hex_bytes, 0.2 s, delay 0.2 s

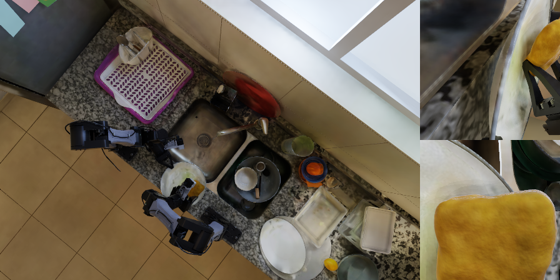R -81 1289 -157, 62 76 20, 68 -41 -60, 49. L -180 1291 -29, 50 45 -74, 27 -89 -36, 3. Camera 1473, 0 100 7, 100 0 0

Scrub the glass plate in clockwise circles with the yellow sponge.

74675572B87D7777F7E3B7FA7FF802800800800FFF
